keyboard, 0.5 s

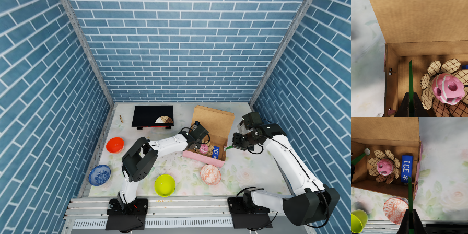R 315 686 381, -19 94 27, 95 24 -18, 6. L 116 784 473, 17 80 57, 95 2 -31, 6. Camera 889, 1 77 64, 100 -1 0

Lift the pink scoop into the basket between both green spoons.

R> a1 r1 x3 L> a1 f14 s2 k3 j1 x3
